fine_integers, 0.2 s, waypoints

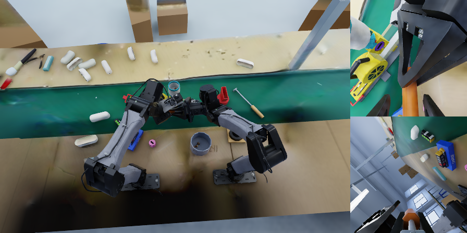R 266 47 198, 11 96 -27, -62 -15 -77, 17. L 255 77 213, 37 -36 -86, -89 -41 -21, 42. Camera -193 49 982, 48 -1 -88, -6 -100 -2
26575,4681,19814,-17281,6839,3670,1738,25534,7703,21323,24363,-16528,8067,4217

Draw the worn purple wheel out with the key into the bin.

26575,4681,19814,-17281,6840,3670,0,26111,7715,22018,23481,-18381,11386,4248
